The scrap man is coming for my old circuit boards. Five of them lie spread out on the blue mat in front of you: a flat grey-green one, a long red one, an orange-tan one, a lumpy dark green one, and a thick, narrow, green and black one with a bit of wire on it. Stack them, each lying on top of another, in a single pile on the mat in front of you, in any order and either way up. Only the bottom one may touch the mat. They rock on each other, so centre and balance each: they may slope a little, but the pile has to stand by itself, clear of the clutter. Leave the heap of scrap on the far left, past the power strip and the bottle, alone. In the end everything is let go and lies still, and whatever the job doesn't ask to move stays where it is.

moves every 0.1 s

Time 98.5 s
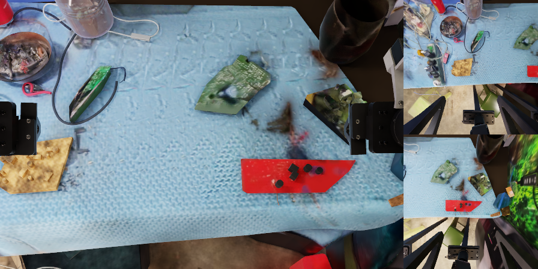C564 R568637323499590543600500502092 L431637319498590544600502501092

L498506502501495501500
L496512503501490501500
L492521506502480502490
L490522509506473504490
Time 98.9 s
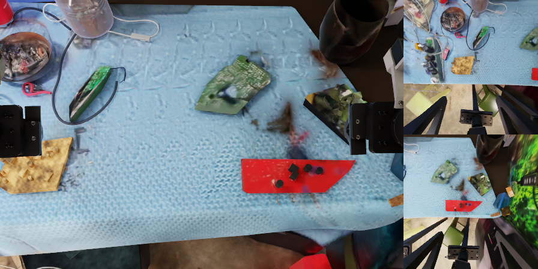C564 R568637323499590543600500502092 L430645320494591540599502510085

L487523512509466505486
L482523515511462506491
L479524517512458507488
L478524518512457507492
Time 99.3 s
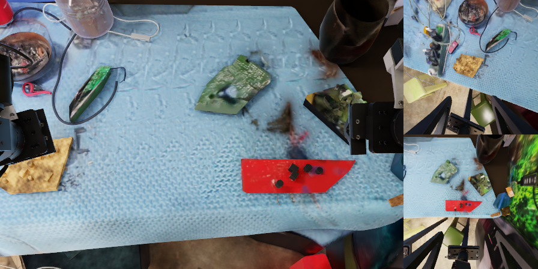C564 R568637323499590543600500502092 L428657322476590537591507541069

L478525518512456508488
L477528518511456508492
L478532517510456508488
L478532515510456508491
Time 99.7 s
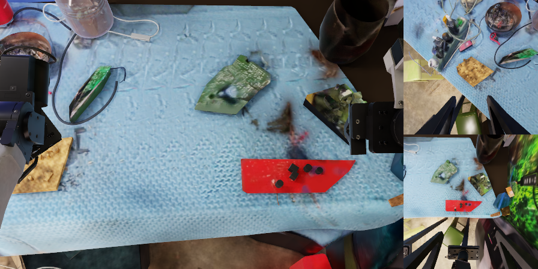C564 R568637323499590543600500502092 L424668327458586528568510573054

L479531513511456508488
L479531511510457508492
L481532509509457509488
L482531508508458509491
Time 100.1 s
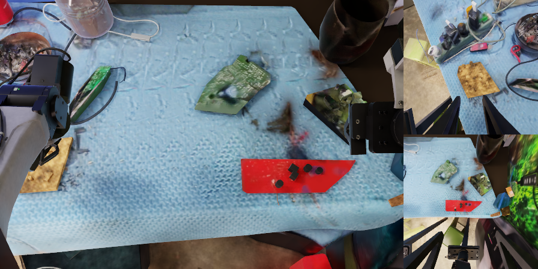C564 R568637323499590543600500502092 L419679330446583513538510592040

L484524508509460509489
L486516509510462510493
L486516503507471509495
L485521497503480507500
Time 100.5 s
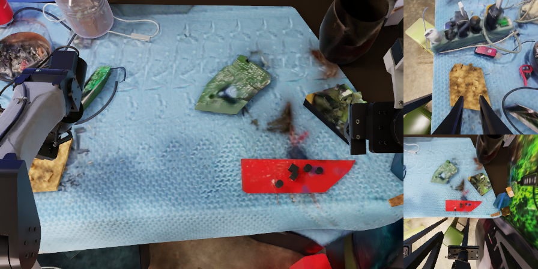C564 R568637323499590543600500502092 L417691336440580500501501600029

L486522492499488506500
L486521492499493505500
L488515492498496505500
L490508492497497505500
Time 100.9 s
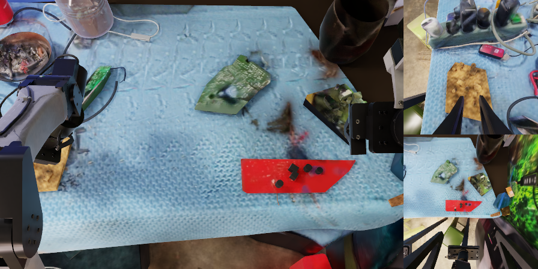C564 R568637323499590543600500502092 L415696336440580497495499600028

L492502494497498505500
L492501493497498505500
L492501492496498505500
L492501492496498504500
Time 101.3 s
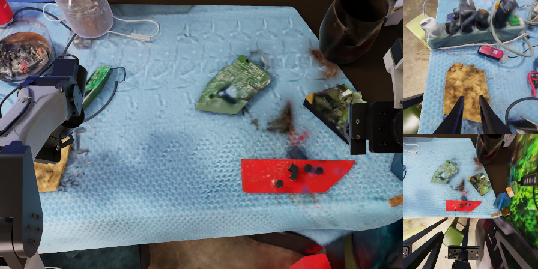C564 R568637323499590543600500502092 L415697336439579498494498600028

L493502492496499504500
L495501492496499502500
L498500493497500501500
L500500495
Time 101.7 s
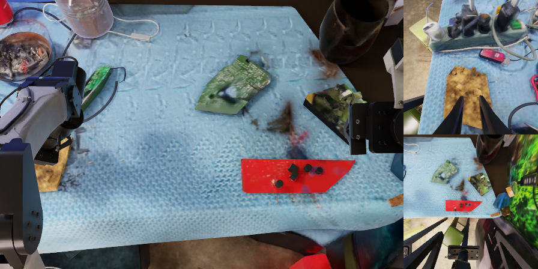C564 R568637323499590543600500502092 L413697335437577496493499600028

L500500495
L501500496
L501500497
L501500498
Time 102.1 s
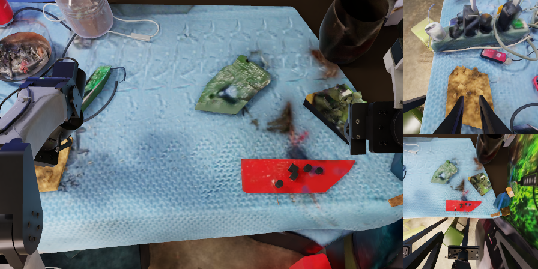C564 R568637323499590543600500502092 L413697335437577495493501600028

hold
hold
hold
hold
L500506497500499500500
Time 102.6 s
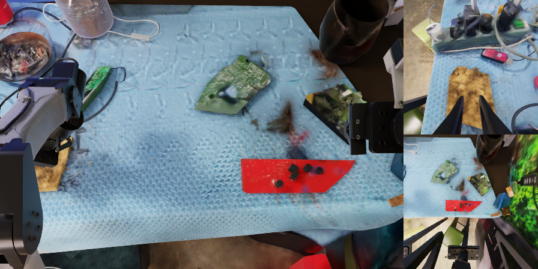C564 R568637323499590543600500502092 L413697334437577494493502600028

L500512494500498501500
L500518495
L500521501
L499520507504499501500
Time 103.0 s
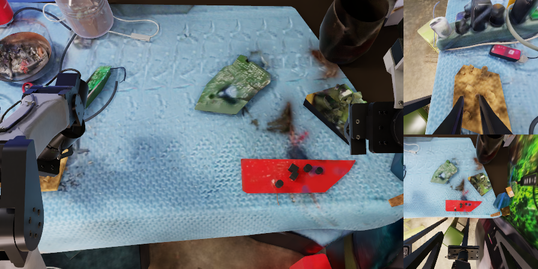C564 R568637323499590543600500502092 L413702330437577489492507599028

L499519511506499501500
L499512512506500501500
L500510512506499501500
L500510512506499500500
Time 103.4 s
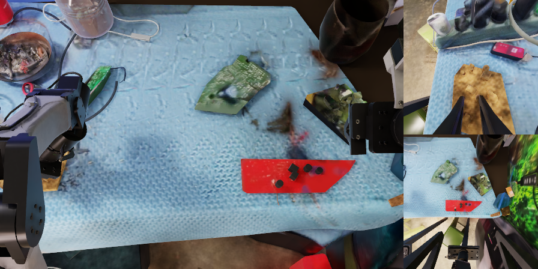C564 R568637323499590543600500502092 L413703330436576489492507599028

L500510511506499500500
L500510511506500500500
L500510511506500500500
L500510510506499500500
L500510510505499499500
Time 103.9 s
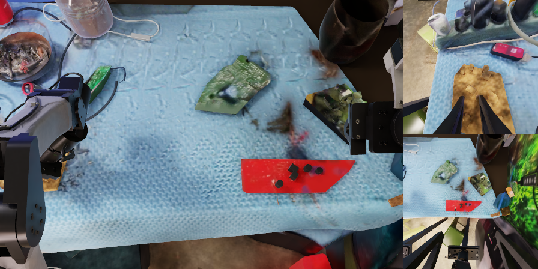C564 R568637323499590543600500502092 L413703330435576490492507599028

L500510510505499499500
L500510510505499499500
L500510510505499499500
L500510510505499499500
L500510510505499499500
L500510510505499499500
L500510510505499499500
L500510510505499499500
L500512514505499499500
L500515517505499499500
L499517520505499499500
L499519523506499498500
L500519523507499497500
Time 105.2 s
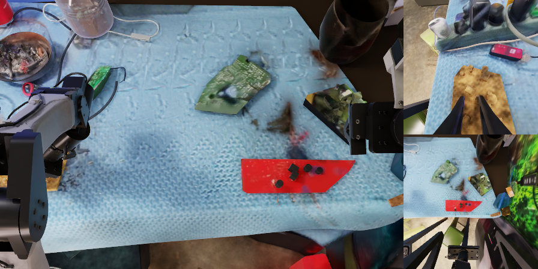C564 R568637323499590543600500502092 L413703330433573488493510599027

L500519522508498496500
L501519521509498496500
L501519521509498495500
L502519521510498495500
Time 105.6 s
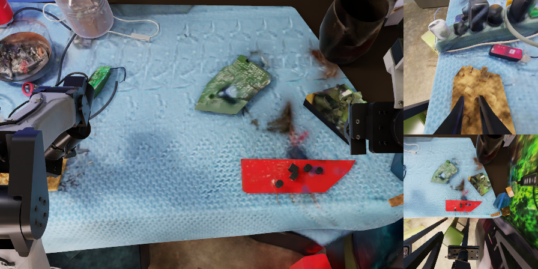C564 R568637323499590543600500502092 L412703330432573487493510599027

L502519521510498495500
L502519521510498495472
L501519521510498495472
L502519515507498495491
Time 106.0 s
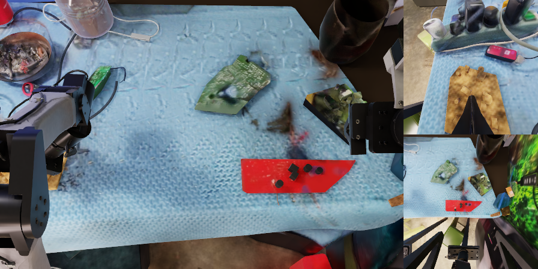C564 R568637323499590543600500502092 L412704333432572490493507600000

L503519512506498494500
L503519512506498494500
L503519512506498494500
L503519512506498494500
L503519512506498494500
L503519512506498494500
L503519512506498494500
L503519512506498494500
L503519512506498494500
L503519512506498494500
L503519512506498494500
L503519512506498494500
L503519512506498494500
L503519512506498494500
L503519512506498494500
L503519512506498494500
L500500500500500500500
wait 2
L500501502
L500500502502500499514
L501499503503499497510
L501498503504499496517
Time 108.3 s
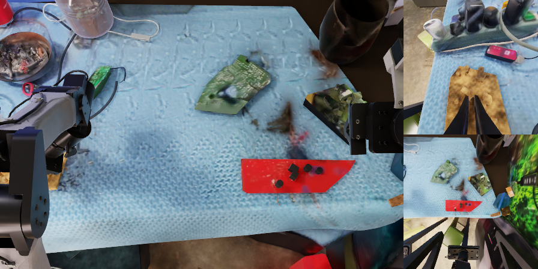C564 R568637323499590543600500502092 L412703333431572490493507600013

L502497504506499495509
L502496506507499494516
L503495508509498493511
L503495509509498494505
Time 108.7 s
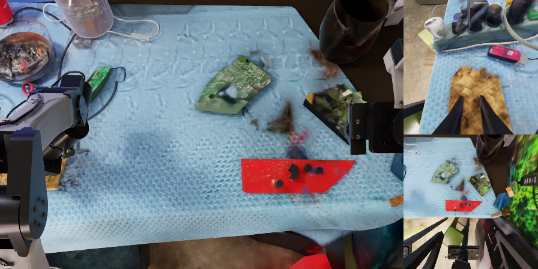C564 R568637323499590543600500502092 L412704332433574489491507599030

L504494509508500495500
L504492509507500496500
L504491509507500497500
L504490509507500497500
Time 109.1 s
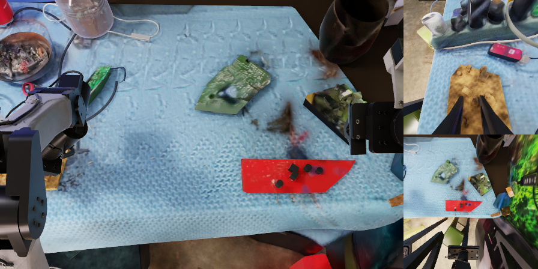C564 R568637323499590543600500502092 L412705332435575489491506599030

L503491509507501498500
L502492507505501498500
L501496504
hold
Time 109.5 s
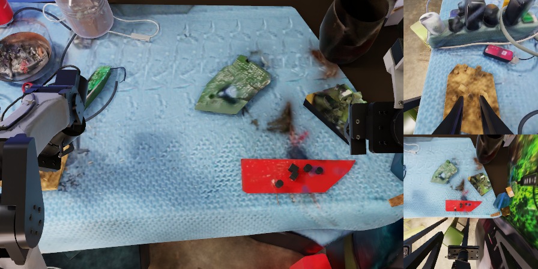C564 R568637323499590543600500502092 L413702334436577494491500600030

hold
hold
hold
L499503501
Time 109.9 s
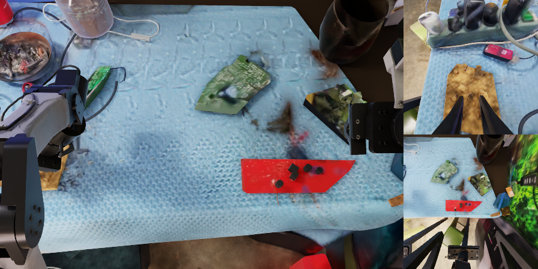C564 R568637323499590543600500502092 L413702334437577494492501600030

L500506501
L500508501
L500510500
L500513499
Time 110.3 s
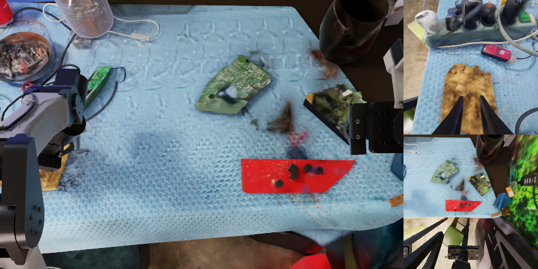C564 R568637323499590543600500502092 L413702335437577496492498600030

L501515498
L501515497497499500500
L501514496496499500500
L501514495496499500500
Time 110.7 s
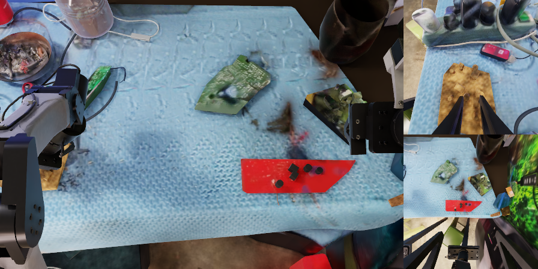C564 R568637323499590543600500502092 L413703336437577497492497600030

L501513495496499500500
L501512495496499500500
L501512495496499500500
L501510496
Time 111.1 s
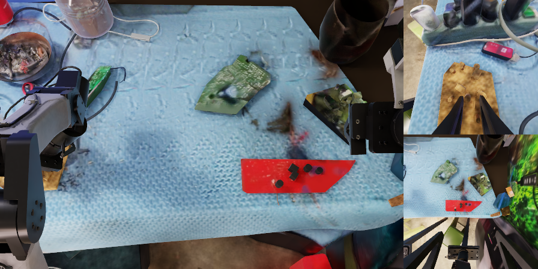C564 R568637323499590543600500502092 L413705335437577495492500600030

L500506497
L500502498
hold
hold
